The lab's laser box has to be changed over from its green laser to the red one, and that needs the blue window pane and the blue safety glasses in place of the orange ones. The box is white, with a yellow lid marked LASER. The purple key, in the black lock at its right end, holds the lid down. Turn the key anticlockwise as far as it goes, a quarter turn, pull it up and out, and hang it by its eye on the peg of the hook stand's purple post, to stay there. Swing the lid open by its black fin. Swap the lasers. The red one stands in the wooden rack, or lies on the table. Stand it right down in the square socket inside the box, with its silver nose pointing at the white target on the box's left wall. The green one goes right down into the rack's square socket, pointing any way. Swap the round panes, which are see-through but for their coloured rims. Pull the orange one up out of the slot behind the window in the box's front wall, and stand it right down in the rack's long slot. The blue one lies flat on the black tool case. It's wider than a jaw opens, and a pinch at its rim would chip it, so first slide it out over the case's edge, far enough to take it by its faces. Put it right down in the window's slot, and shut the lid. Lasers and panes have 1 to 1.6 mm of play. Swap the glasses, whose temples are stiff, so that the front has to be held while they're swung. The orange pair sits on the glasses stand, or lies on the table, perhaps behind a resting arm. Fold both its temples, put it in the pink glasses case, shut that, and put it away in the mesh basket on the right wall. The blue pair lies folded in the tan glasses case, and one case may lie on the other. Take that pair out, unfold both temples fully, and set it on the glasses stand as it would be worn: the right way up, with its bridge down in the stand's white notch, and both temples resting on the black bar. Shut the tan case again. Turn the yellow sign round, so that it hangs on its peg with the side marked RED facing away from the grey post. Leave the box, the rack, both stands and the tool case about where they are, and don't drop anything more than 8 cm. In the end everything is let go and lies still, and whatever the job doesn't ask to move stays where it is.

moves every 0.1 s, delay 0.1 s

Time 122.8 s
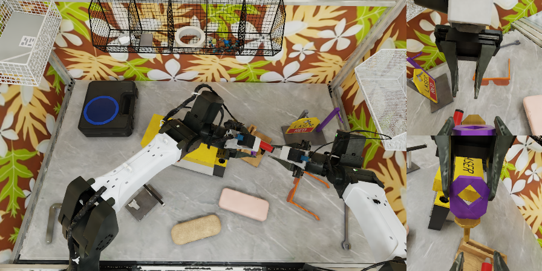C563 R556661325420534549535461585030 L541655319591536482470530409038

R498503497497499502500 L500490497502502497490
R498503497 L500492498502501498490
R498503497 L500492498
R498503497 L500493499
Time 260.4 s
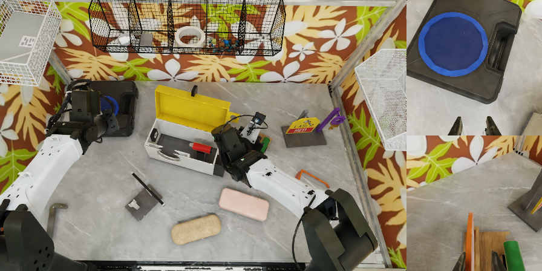C563 R547678339550547573580507441026 L423677352487578561591485538022

R507458470501487500500 L487503527509473487491
R500474467498480497500 L487505527509473487494
R491484471497474496500 L487506528508473488494
R482484476499471497500 L487507528508473488500
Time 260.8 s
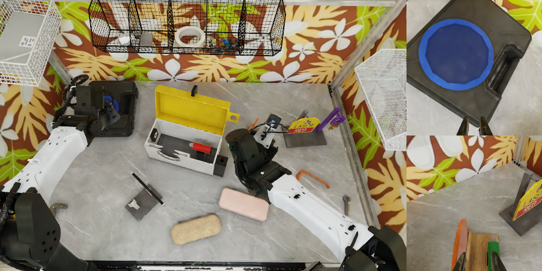C563 R552667329541546579587508451026 L421680360481576562575470559008

R476482479500469498500 L486507530508473488500
R474480481502469499500 L486509529507473488500
R473480482502468499500 L486510531507473487495
R472481482502468499500 L486511531506473487495
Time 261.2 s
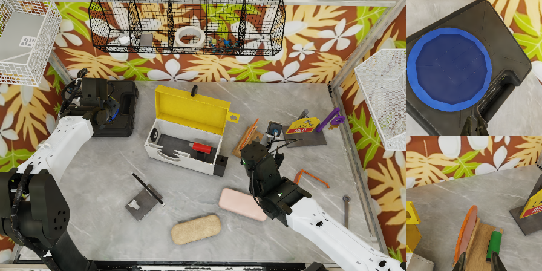C563 R549664324519546587596507475026 L419682371476574562554457572000

R472481484502468498500 L486513534504474488500
R473482485502470499500 L486514536503476489500
R477485488502475499500 L488514527501481492500
R480487490502478499500 L489516525499484494500
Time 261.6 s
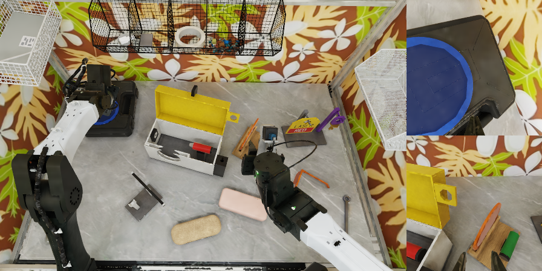C563 R544661321499546589600507498026 L417683383472573562534447578000

R481487490502478499500 L490516527498487496500
R481487489502478499500 L490516535498489496500
R478484488503475499500 L491522521496492498500
R474483487503472499500 L492529504494494499500
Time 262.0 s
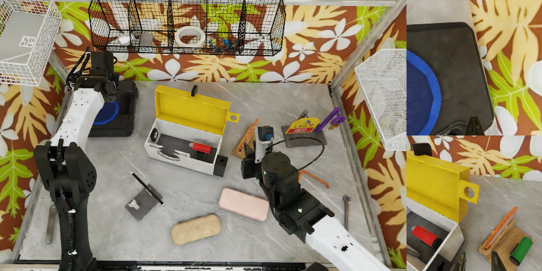C563 R540659320483546587599507516026 L416684397470572563522441578000

R472483487503469499500 L493534490491496500500
R470480488503468499500 L495532492494497501500
R467476489504467500500 L495528494495497501500
R464473491504466500500 L495522495496497501500
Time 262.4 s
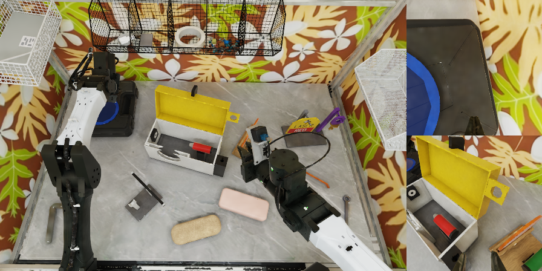C563 R534657320461547579591506541026 L416691396469575558519445581000

R463477492504466500500 L495509499499498502500
R464479492503466499500 L495508499
R464480492503466500500 L495509499498498502500
R466479493503468500500 L495508498498498502500
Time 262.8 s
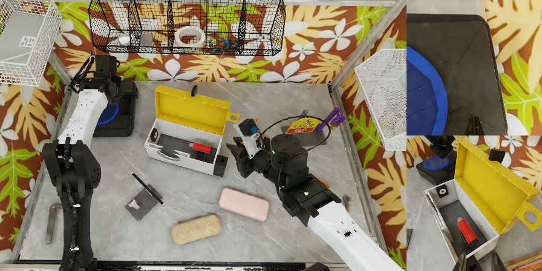C563 R526654323443547568578505562026 L416692397469575558519445581000

R474482492503474501500 L495507498498498502500
R478484490503477500500 L495508498498498502500
R481485490503480501500 L495508498498498502500
R482484493503481501500 L495508498498498502500
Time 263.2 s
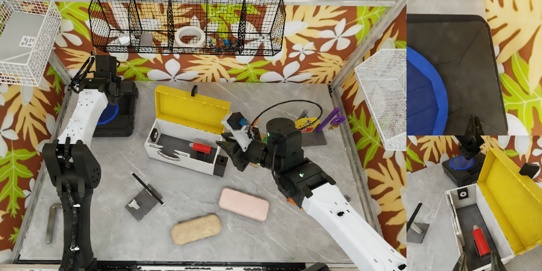C563 R519651325430547554563505577026 L416692397469575558519445581000

R486486493503485501500 L496508498
R488486493502486501500 L496508498
R489486493502487501500 L496508498
R488485494502487501500 L497508499
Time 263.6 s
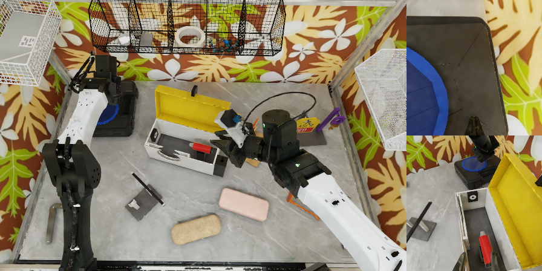C563 R515650326425547546554504584026 L415692397468575558519445581000

R491487494502488501500 L497508499
R492488493502489501500 L497508499
R493488493502490501500 L497508499
R494488493502491502500 L497507499
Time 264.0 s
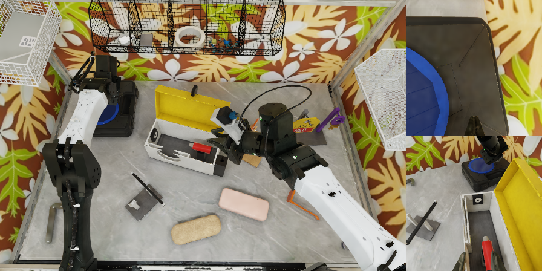C563 R512649327422548540548504588026 L415692397468575558519445581000

R495488493502493502500 L498507498
R497489493502494502500 L498504498
R497489494502495502500 L499502498
R497489494502495502500 L499502498
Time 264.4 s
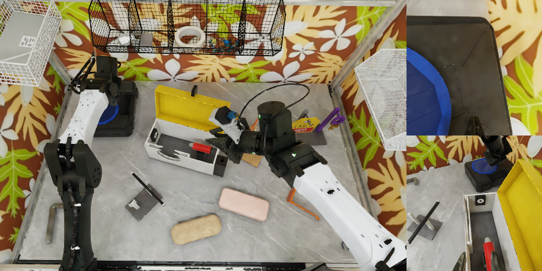C563 R511649327421547539545504589026 L415693397467575557519446582000

R498489494502495502500 L499502499
R498489494502495502500 L499502499
R498489494502495502500 L499502499
R498489494502495502500 L499502499
R498489494502495502500 L499502499
R498490495502496501500 L499502499
R498490496501497501500 L499502499
R498490496501497501500 L499501499
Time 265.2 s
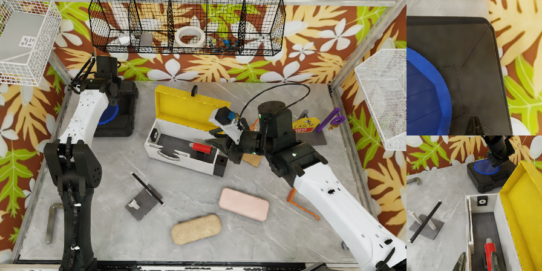C563 R511649327420547537544504590026 L415693397467575557519446582000

R498491496501497501500 L499502499
R498493496501497501500 L499502499
R498493496501497501500 L499502499
R498493497501497501500 L499502499
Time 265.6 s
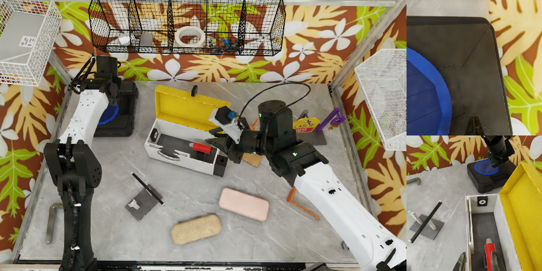C563 R511648327420547537544503590026 L415693397467575557519446582000

R498493497501497501500 L499501499
R498493497501497501500 L499502499
R498493497501498501500 L499502499
R498493496501498502500 L499501499
R499493497 L499502499
R499494497 L499502499
R499494497 L499501499
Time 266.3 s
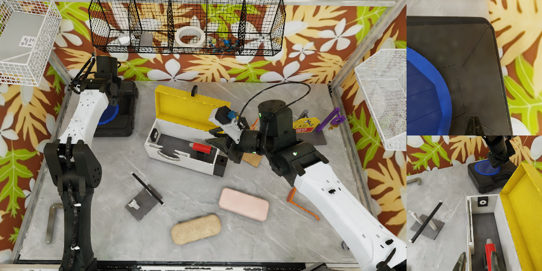C563 R511648327420547537543504590026 L415693397467575557519446582000

R499494497 L499502499
R499494497 L499502499
R499494497 L499502499
R499494498 L499502499
R499495498 L499502499
R500495499
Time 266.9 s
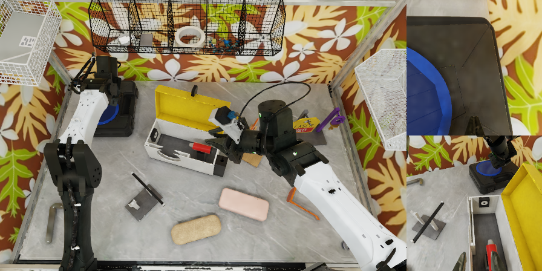C563 R511648326419546536543504590026 L415693397467575557519446582000

R500495499
R500495499
R500495499
R500495499
R500495499
R500495499
R500496499
R500496500
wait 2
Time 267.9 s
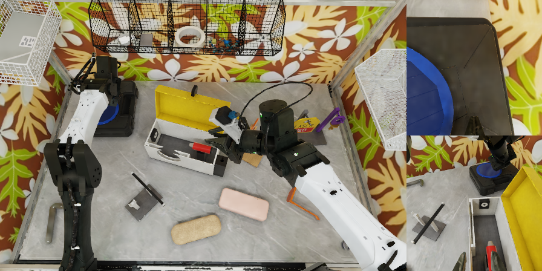C563 R511647326419545536542503591026 L414694396467575557518446582000

hold
L501503500
L501507501
L502511501500501499500
L502515502
L502516502
L503514504
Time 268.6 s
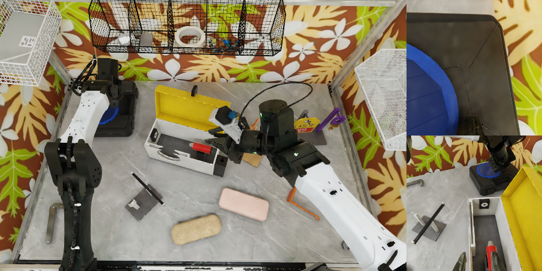C563 R511646326419545536542503591026 L414696396467576556518447583000

L502511502
L501512498500502498500
L500512491498502498500
L499512483494503497500
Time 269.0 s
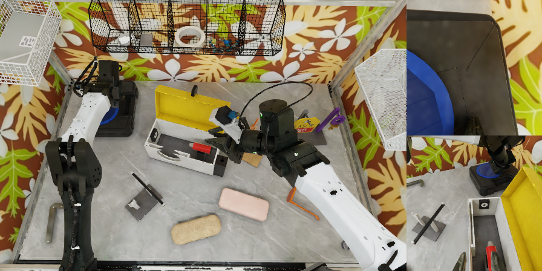C563 R511646326419545536542503591026 L414697398466573559518444581000

L498512479492504497500
L496512476490504497500
L495512473489504498500
L495512471488505498500
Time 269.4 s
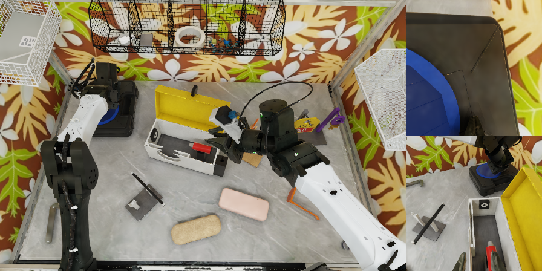C563 R511646326419545536542503591026 L413697396468573560518442580000

L496512470488505498500
L496512470488505498500
L496512470488505498500
L496512469487505498500
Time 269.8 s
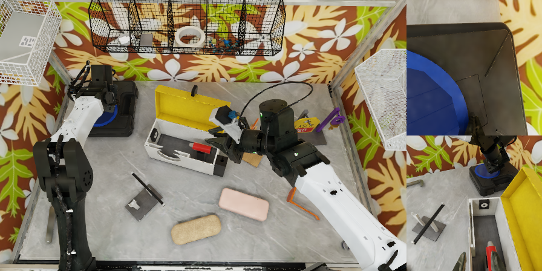C563 R511646326419545536542503591026 L411697392469575558519445581000

L496512468487505498500
L496512467487505498500
L496512467487505498500
L496512467487505498500
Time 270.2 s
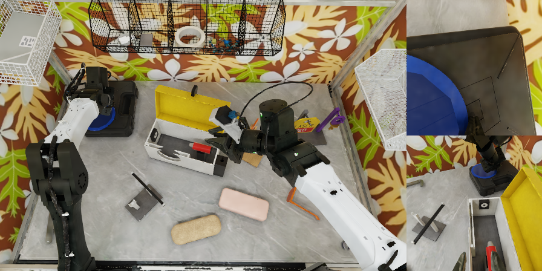C563 R511646326419545536542503591026 L409697388471577556520447583000

L497512467487505498500
L497512466486505498500
L499512470487504498500
L500512474488504498500
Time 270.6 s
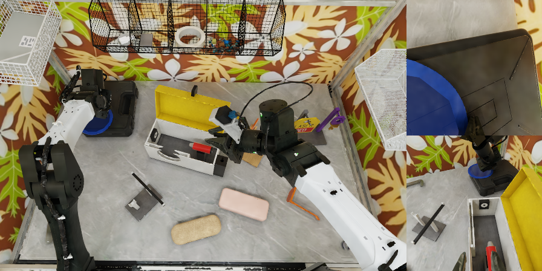C563 R511646326419545536542503591026 L407697384472579554521450584000

L502512476489503499500
L502512477490503499500
L502506478490503499500
L502501479490502499500
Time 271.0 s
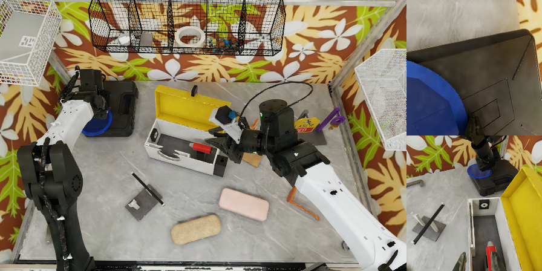C563 R511646326419545536542503591026 L407697383473580554522451584000

L503495480490502499500
L503490481491502499500
L503485485493502499500
L503480489495502499500
